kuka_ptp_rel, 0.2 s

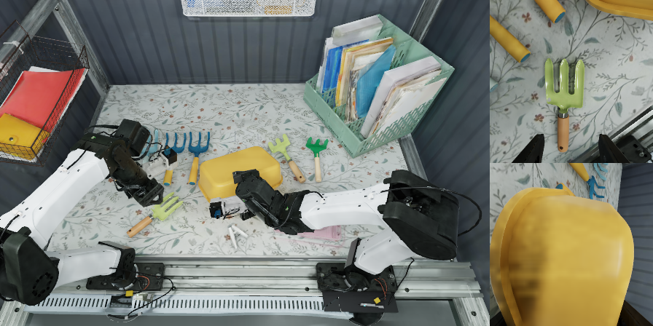R joints 67 81 35 8 27 -59, 214 3 109, 69 47 -55, 56 13 82, 75. L joints -16 66 54 -71 5 28, 182 235 128, 10 -14 -99, -70 -71 3, 48. Camera -196 -37 840, 56 3 -83, 1 -100 -3

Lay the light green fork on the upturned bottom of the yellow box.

R: PTP_REL {A1 0.67, A2 1.86, A3 -0.60, A4 1.90, A5 1.57, A6 -2.85}
R: GRIP(33.5)
L: PTP_REL {A1 2.96, A2 -2.58, A3 -3.20, A4 1.06, A5 0.41, A6 2.92}
L: GRIP(48.4)
